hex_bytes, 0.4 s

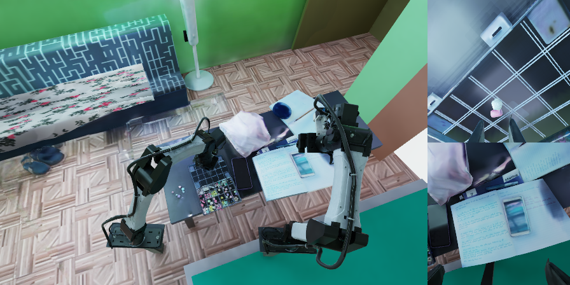R 341 683 410, 0 88 47, 100 0 -1, 92. L -46 964 452, 0 100 -1, 91 0 -42, 21. Camera 993, -1 85 52, 100 1 0

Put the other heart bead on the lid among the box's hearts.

8008008008008008000008048048717EF7D0800C4C
